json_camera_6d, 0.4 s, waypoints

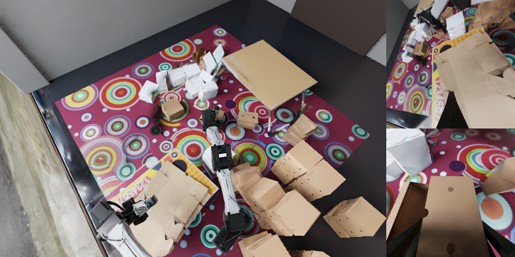R 147 -59 1376, 34 -24 91, 89 38 -23, 88. L -197 308 856, 42 -21 88, 55 83 -6, 0. Camera 1260, 0 -51 -86
{"right": {"position": [0.147, -0.059, 1.376], "rotation": [0.294, -0.892, -0.343, 0.894, 0.383, -0.231], "gripper": 0.088}, "left": {"position": [-0.197, 0.308, 0.856], "rotation": [0.724, -0.512, -0.463, 0.548, 0.834, -0.064], "gripper": 0.000}}

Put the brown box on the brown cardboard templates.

{"right": {"position": [0.147, -0.059, 1.376], "rotation": [0.288, -0.894, -0.343, 0.898, 0.376, -0.227], "gripper": 0.079}, "left": {"position": [-0.197, 0.308, 0.856], "rotation": [0.723, -0.511, -0.464, 0.549, 0.834, -0.063], "gripper": 0.000}}
